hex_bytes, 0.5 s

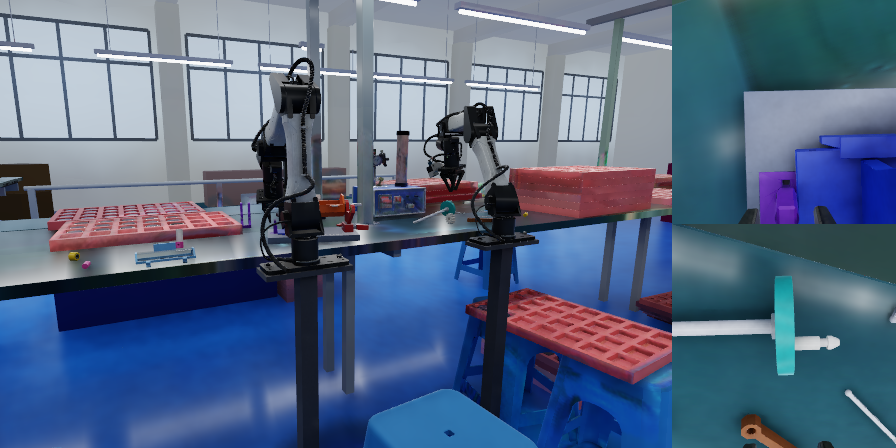R 463 167 1672, 11 99 10, 74 -15 66, 27. L -190 222 1289, -5 91 42, 99 -1 14, 24. Camera 288, 0 18 98, 100 0 0

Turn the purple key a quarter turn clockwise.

800800800800800800B747FF80A802800800800FFF
